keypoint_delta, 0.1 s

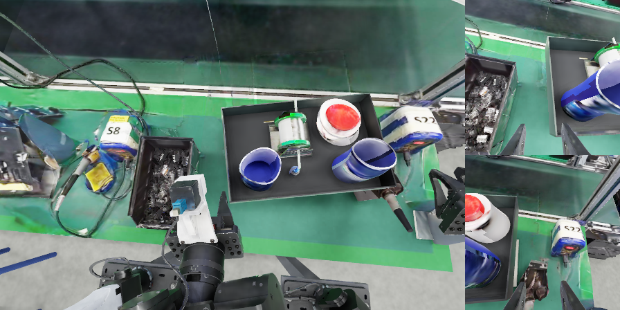R 347 383 61, 3 60 80, 99 -11 5, 37. L -51 388 22, 2 61 79, 99 -12 7, 37. Camera 626, -4 97 25, 100 4 0

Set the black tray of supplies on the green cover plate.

R495491480458504485495516494 L479486480507513493472510488
